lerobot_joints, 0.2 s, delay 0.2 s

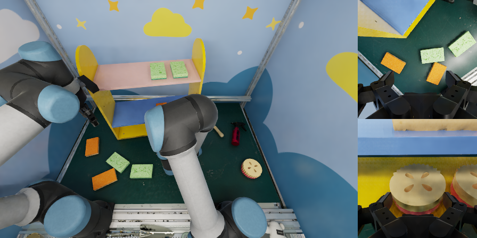R joints -151 -44 128 -232 -106 10, 494 44 41, 85 15 -51, 18 -98 0, 85. L joints -203 -117 114 -88 -90 17, 330 311 328, 2 0 -100, -64 -77 -1, 85. Camera -49 -58 800, 63 -1 -78, 0 -100 2
{"right_j1.pos": -151.2, "right_j2.pos": -43.9, "right_j3.pos": 128.1, "right_j4.pos": -231.9, "right_j5.pos": -105.8, "right_j6.pos": 9.8, "right_grip.pos": 100, "left_j1.pos": -203.2, "left_j2.pos": -117.2, "left_j3.pos": 114.5, "left_j4.pos": -88.2, "left_j5.pos": -89.8, "left_j6.pos": 16.8, "left_grip.pos": 100}

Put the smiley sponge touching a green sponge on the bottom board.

{"right_j1.pos": -150.7, "right_j2.pos": -44.0, "right_j3.pos": 129.4, "right_j4.pos": -233.0, "right_j5.pos": -106.3, "right_j6.pos": 10.1, "right_grip.pos": 100, "left_j1.pos": -203.2, "left_j2.pos": -117.2, "left_j3.pos": 114.5, "left_j4.pos": -88.2, "left_j5.pos": -89.8, "left_j6.pos": 16.8, "left_grip.pos": 100}
